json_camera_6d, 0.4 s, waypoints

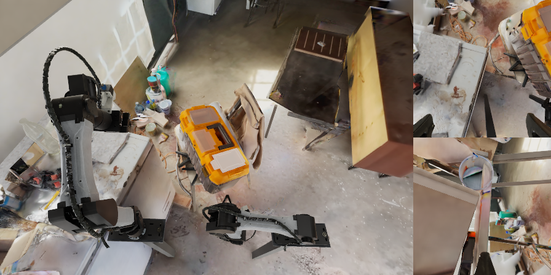R 104 302 1103, 10 -82 56, 15 57 81, 0. L -310 -43 742, 1 9 100, 100 2 -1, 93. Camera 910, -1 -54 -84
{"right": {"position": [0.104, 0.302, 1.103], "rotation": [0.984, -0.002, -0.178, 0.147, 0.570, 0.808], "gripper": 0.000}, "left": {"position": [-0.310, -0.043, 0.742], "rotation": [0.021, -0.996, 0.090, 1.000, 0.020, -0.011], "gripper": 0.093}}

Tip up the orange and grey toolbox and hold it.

{"right": {"position": [0.101, 0.301, 1.102], "rotation": [0.985, 0.002, -0.170, 0.139, 0.571, 0.809], "gripper": 0.000}, "left": {"position": [-0.310, -0.043, 0.742], "rotation": [0.021, -0.996, 0.090, 1.000, 0.020, -0.011], "gripper": 0.093}}
